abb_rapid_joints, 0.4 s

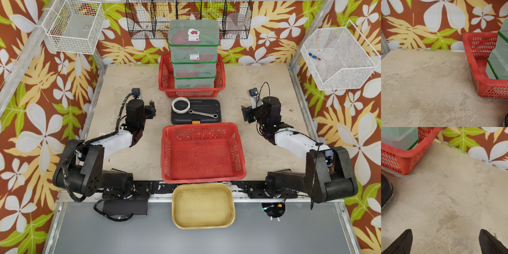R joints 10 70 27 14 0 -14, 356 -239 130, 86 16 -49, 30 -93 22, 72. L joints -16 74 26 23 -18 -7, 368 255 134, 91 6 -40, 6 -100 -2, 74. Camera -185 27 887, 49 1 -87, 0 -100 -1
T_ROB_R: MoveAbsJ [10.4,69.7,27.3,13.6,-0.1,-14.4], vmax, fine, tool0;
T_ROB_R: g_MoveTo 72.2;
T_ROB_L: MoveAbsJ [-16.0,73.8,25.8,23.3,-18.4,-7.3], vmax, fine, tool0;
T_ROB_L: g_MoveTo 73.8;

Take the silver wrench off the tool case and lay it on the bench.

T_ROB_R: MoveAbsJ [18.4,77.3,44.3,-11.3,-5.8,-24.4], vmax, fine, tool0;
T_ROB_R: g_MoveTo 60.8;
T_ROB_L: MoveAbsJ [-19.7,78.4,40.7,-1.9,-16.4,-10.6], vmax, fine, tool0;
T_ROB_L: g_MoveTo 60.9;
